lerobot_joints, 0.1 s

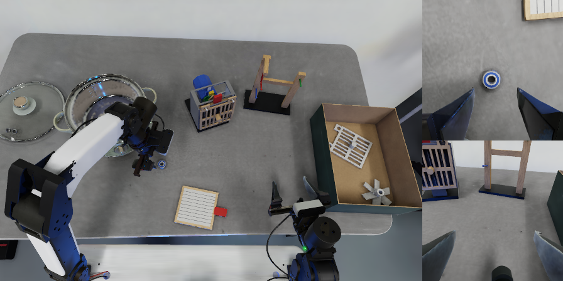R joints 2 1 1 -14 -7 -1, 235 -274 102, 95 14 -28, 14 -99 -2, 87. L joints -23 109 83 -60 15 81, 322 115 58, -6 -25 -97, -97 25 0, 49. Camera 15 -4 852, 42 -6 -90, -1 -100 6
{"right_j1.pos": 2.3, "right_j2.pos": 0.7, "right_j3.pos": 0.9, "right_j4.pos": -13.7, "right_j5.pos": -6.8, "right_j6.pos": -1.3, "right_grip.pos": 100, "left_j1.pos": -23.3, "left_j2.pos": 108.8, "left_j3.pos": 83.2, "left_j4.pos": -60.4, "left_j5.pos": 14.6, "left_j6.pos": 80.8, "left_grip.pos": 56}

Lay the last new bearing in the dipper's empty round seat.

{"right_j1.pos": 2.3, "right_j2.pos": 0.7, "right_j3.pos": 0.9, "right_j4.pos": -13.7, "right_j5.pos": -6.8, "right_j6.pos": -1.3, "right_grip.pos": 100, "left_j1.pos": -23.4, "left_j2.pos": 109.4, "left_j3.pos": 83.3, "left_j4.pos": -59.6, "left_j5.pos": 14.7, "left_j6.pos": 80.8, "left_grip.pos": 57}
